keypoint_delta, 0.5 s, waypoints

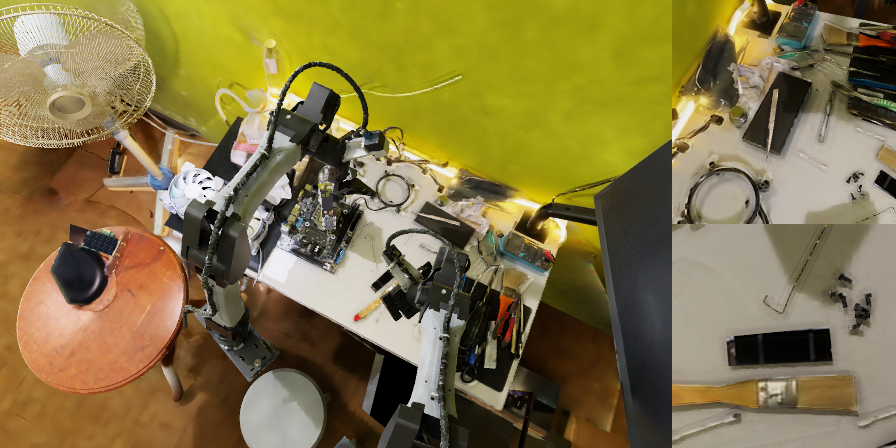R 149 931 203, -26 90 35, 80 -1 60, 93. L 80 783 416, 82 55 -15, -18 0 -98, 92. Camera 1020, 0 93 36, 100 0 0

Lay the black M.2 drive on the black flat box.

R494509513491496486487500504 L500500500499500496501500504
